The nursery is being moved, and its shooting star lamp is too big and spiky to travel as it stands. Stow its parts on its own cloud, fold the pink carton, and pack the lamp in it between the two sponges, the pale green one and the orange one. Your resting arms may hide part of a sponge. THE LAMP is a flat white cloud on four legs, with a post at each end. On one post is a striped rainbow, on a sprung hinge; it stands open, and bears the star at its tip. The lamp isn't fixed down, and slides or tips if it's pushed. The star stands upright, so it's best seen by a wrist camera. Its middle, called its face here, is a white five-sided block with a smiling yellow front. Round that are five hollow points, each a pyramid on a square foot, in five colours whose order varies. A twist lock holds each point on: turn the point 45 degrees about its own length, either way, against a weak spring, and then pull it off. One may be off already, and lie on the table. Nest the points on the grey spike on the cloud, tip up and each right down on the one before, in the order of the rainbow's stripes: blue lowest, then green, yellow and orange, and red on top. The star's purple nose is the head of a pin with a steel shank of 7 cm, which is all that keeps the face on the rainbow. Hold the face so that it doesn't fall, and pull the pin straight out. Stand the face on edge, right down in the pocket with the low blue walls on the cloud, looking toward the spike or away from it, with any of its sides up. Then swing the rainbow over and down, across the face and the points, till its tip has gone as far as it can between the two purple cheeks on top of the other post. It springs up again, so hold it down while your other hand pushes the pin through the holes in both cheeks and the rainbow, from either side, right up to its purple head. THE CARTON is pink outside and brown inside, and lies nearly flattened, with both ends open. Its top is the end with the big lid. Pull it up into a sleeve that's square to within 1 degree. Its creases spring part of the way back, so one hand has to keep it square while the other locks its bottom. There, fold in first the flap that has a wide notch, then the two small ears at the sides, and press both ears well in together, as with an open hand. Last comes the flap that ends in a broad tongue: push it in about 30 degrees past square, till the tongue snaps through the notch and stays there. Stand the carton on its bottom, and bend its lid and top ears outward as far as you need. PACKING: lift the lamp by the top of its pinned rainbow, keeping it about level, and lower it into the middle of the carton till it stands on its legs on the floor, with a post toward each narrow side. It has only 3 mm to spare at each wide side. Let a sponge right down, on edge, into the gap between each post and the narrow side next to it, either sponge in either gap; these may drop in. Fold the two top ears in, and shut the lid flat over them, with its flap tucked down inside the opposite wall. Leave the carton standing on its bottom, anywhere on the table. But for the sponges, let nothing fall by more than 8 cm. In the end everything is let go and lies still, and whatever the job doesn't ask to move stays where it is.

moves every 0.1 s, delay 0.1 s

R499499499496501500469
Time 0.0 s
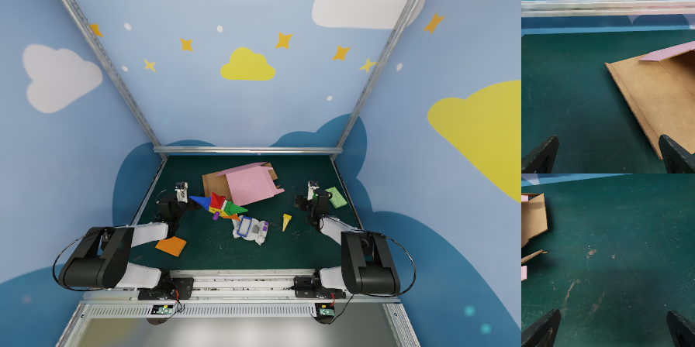C550 R563687364500560580600504497085 L415685365504544590600499496093

R498497498493502501469
R497492497488504502484
R496485499485506502500
R495479496483508502500
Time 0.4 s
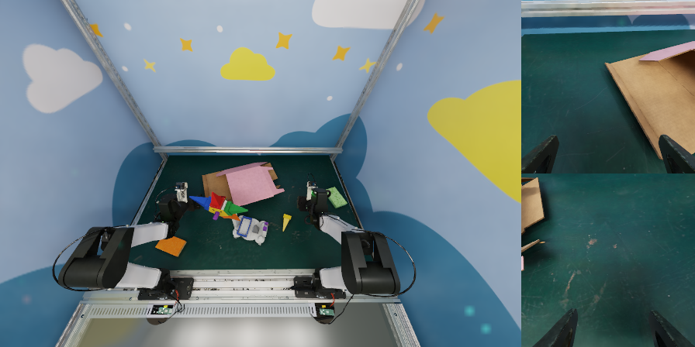C550 R561687363499568573600505496062 L415685365504544590600499496093

R494480490481509502500
R492481482479510502500
R491481476477510502500
R488479472476510502500
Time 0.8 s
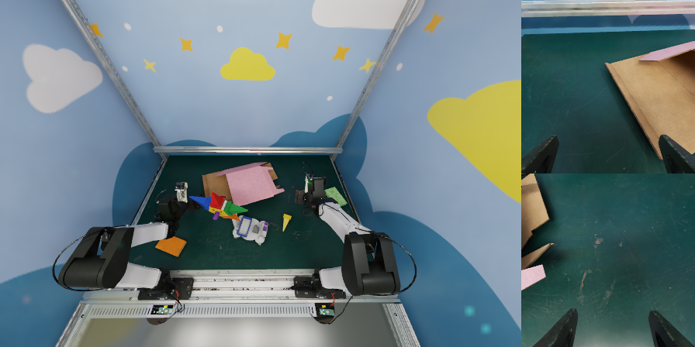C550 R557680363501580560599506490062 L415685365504544590600499496093

R487480469475511501500
R483486464472511501500
R480494459470512501500
R479506454469512500500
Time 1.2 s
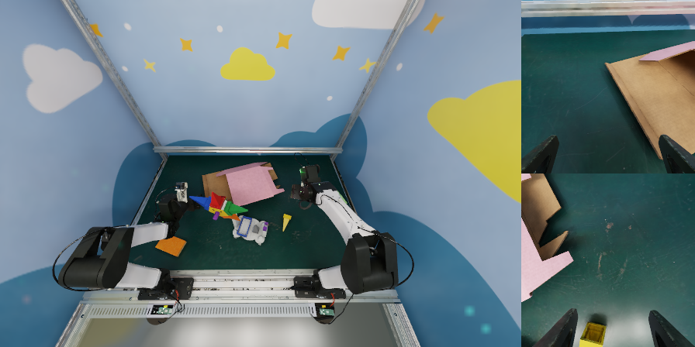C550 R548672356501592540598507481062 L415685365504544590600499496093

R479513453470512500500
R485514460475511499500
R489514468481510499500
R491511475486508500500
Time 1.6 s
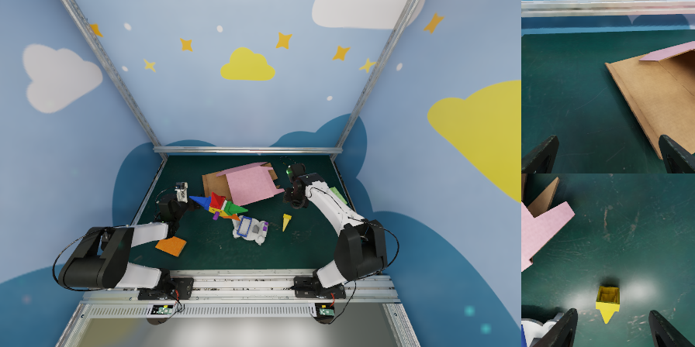C550 R542677347504598519597502474062 L415685365504544590600499496093

R491510479489506500500
R492510482490505500500
R493510484491504500500
R495510485491504500500
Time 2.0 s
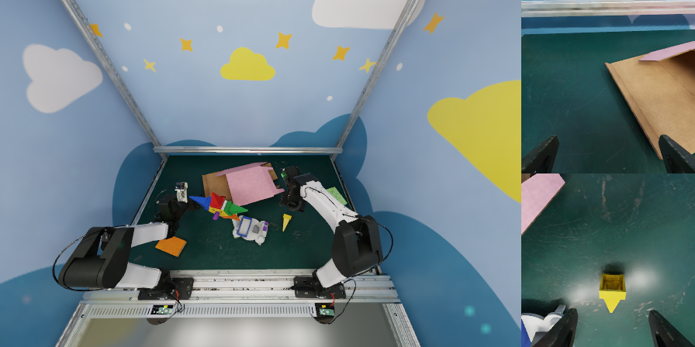C550 R539680344503599513595501470062 L415685365504544590600499496093

R496509486492503499500
R497509485492503499500
R497509485492503499500
R497510484491503499500
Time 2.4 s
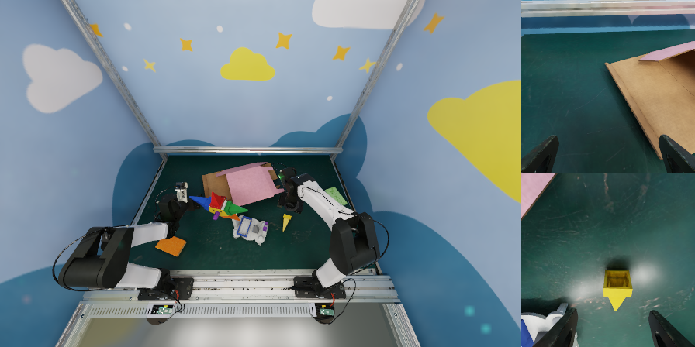C550 R537681343503599510595501469062 L415685365504544590600499496093

R499509485492502499500
R501507486493502498500
R502505487494501498500
R503504488494501498500
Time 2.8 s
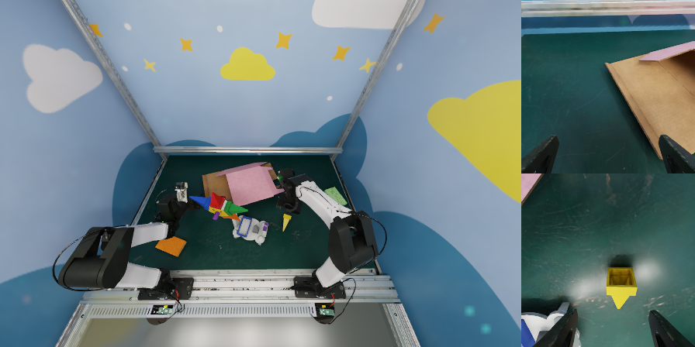C550 R536682342502600508595501467062 L415685365504544590600499496093

R503504488494501498500
R503504488494501498500
R503504488494501498500
R503504488494501498500
R503504488494501498500
R503504490495501498500
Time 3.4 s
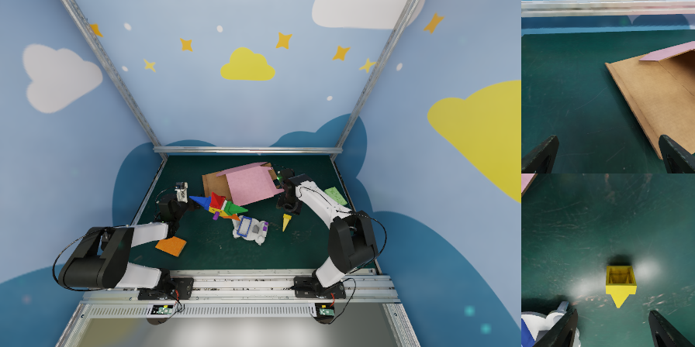C550 R536682341503600506594499467062 L415685365504544590600499496093

R502503493497500499500
R502502496
R501501497
R501500498
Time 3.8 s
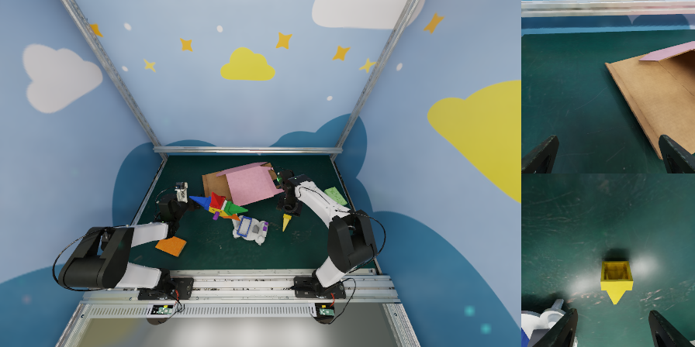C550 R536683339504600504594498467062 L415685365504544590600499496093

hold
hold
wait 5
R501509502
R502520503
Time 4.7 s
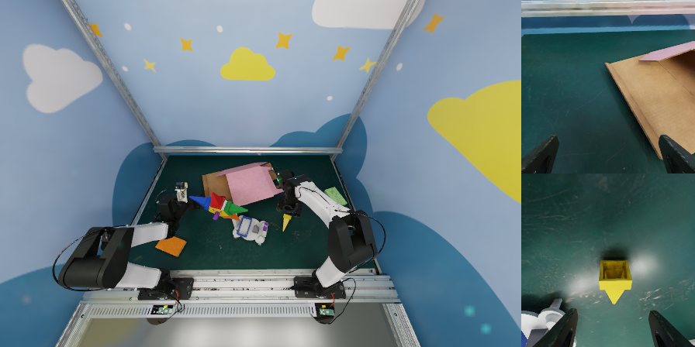C550 R537685338504600502594497467062 L415685365504544590600499496093

R501518504
R500519508
R499519512504500501500
R500521511503500501500
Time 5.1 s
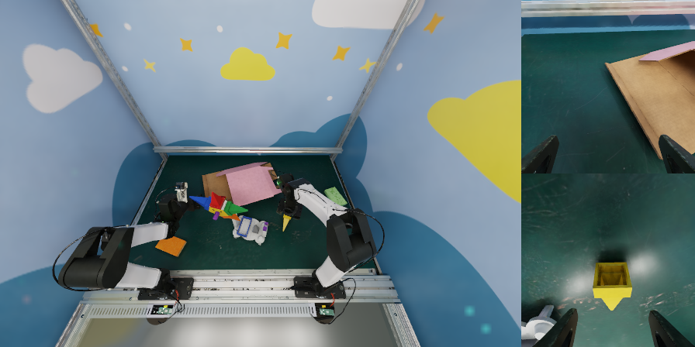C550 R537690338504600502594497467062 L415685365504544590600499496093

R500516510
R500513511503500501500
R500512510503499501500
R501513508
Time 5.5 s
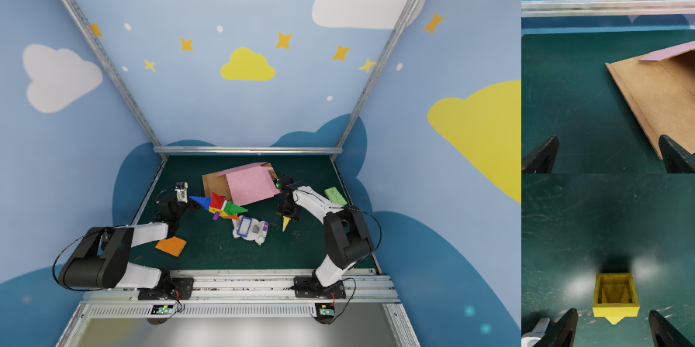C550 R537694339504600503594497467062 L415685365504544590600499496093

R502513508
R502512509
R501512508502500501500
R501511508
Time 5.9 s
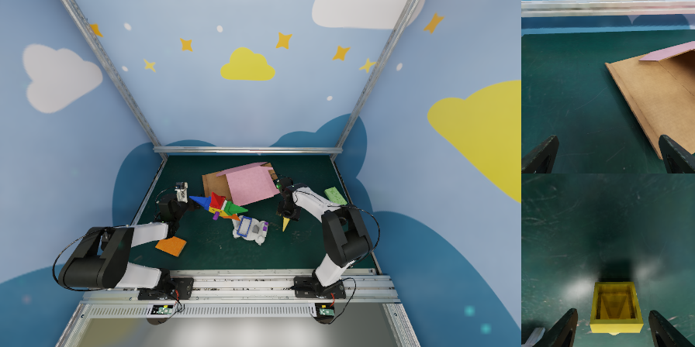C550 R537697339504600504594498467062 L415685365504544590600499496093

R501508507
R501505507
R501504506
R501504505
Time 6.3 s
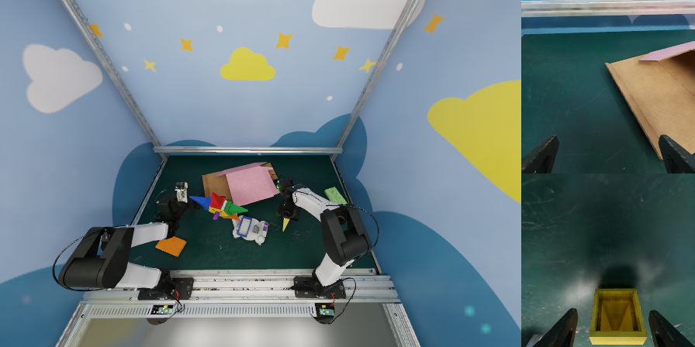C550 R537698340503600504594498467062 L415685365504544590600499496093

R501504504
R501503504
R501503504
R501503504
R501503505
R501503505
R501503505
R501503505
R501503505
R501503504
R500501503
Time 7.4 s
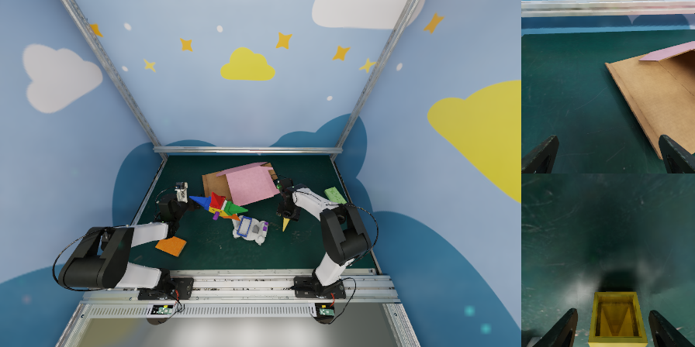C550 R538699340503600504594498467062 L415685365504544590600499496093

R500500502
hold
hold
R500500501501500500494
R500500501501500500494
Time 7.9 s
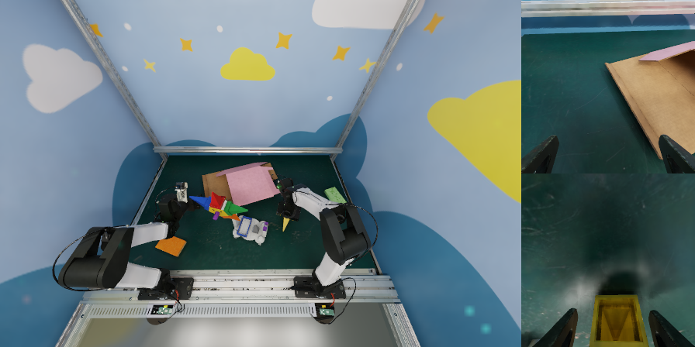C550 R537699341503600505594499467059 L415685365504544590600499496093

R500500501500500500488
R500500500500500500488
R500500500500500500488
R500500500500500500488
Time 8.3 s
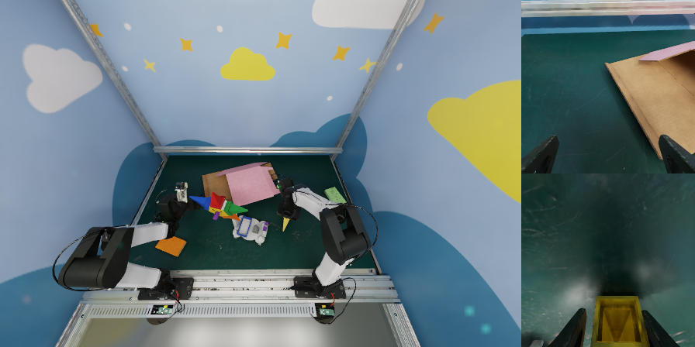C550 R537699341503600505594499467043 L415685365504544590600499496093

R500500500500500500488
R500500500500500500488
R500500500500500500494
R500500500500500500494
